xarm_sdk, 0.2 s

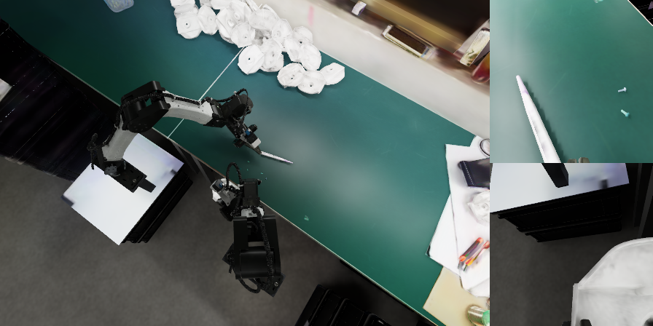R 117 -77 -19, -18 70 -69, 96 -3 -29, 5. L 347 -97 48, -15 -89 -42, -96 23 -14, 2. Camera 52 -244 970, 24 17 -96, 57 -82 -1
right.set_servo_cartesian([117.2, -76.8, -18.8, -157.4, -41.9, 72.6])
right.set_gripper_position(48)
left.set_servo_cartesian([346.6, -96.8, 47.7, -162.3, -63.7, -119.1])
left.set_gripper_position(18)

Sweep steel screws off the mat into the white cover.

right.set_servo_cartesian([108.7, -84.0, -17.9, -157.8, -42.2, 73.6])
right.set_gripper_position(0)
left.set_servo_cartesian([335.7, -100.4, 13.3, -170.8, -65.1, -114.5])
left.set_gripper_position(12)
